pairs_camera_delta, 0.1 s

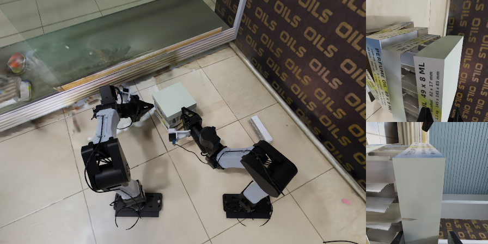R 5 -40 867, -50 -76 42, -1 -49 -87, 45. L -139 -70 883, 77 -19 61, 37 -64 -67, 0. Camera 927, 1 -48 -88

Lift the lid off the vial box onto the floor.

R: position x=-3 y=+1 z=+4 rotation rx=-0.7 ry=+0.4 rz=-0.2 grip=+1 | L: position x=+0 y=+0 z=+0 rotation rx=+0.0 ry=+0.0 rz=-0.1 grip=+1
